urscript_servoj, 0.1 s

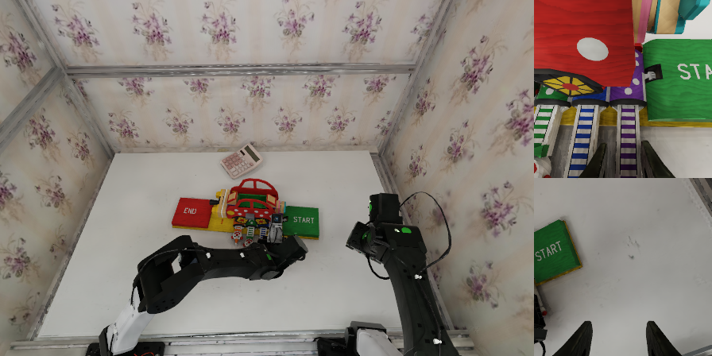R joints -7 61 55 -60 1 23, 237 -333 162, 41 -6 -91, -47 -87 -16, 50. L joints -64 128 83 -14 -42 -46, 324 -97 29, 78 -6 -63, -9 -100 -1, 30. Camera -126 -59 878, 65 -2 -76, -2 -100 1
servoj([-0.1149, 1.0620, 0.9551, -1.0490, 0.0134, 0.4072]) # right
rq_move(121) # right
servoj([-1.1136, 2.2275, 1.4559, -0.2385, -0.7308, -0.8064]) # left
rq_move(173) # left

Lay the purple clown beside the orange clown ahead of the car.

rq_move(120) # right
servoj([-1.1131, 2.2277, 1.4529, -0.2370, -0.6984, -0.7944]) # left
rq_move(174) # left
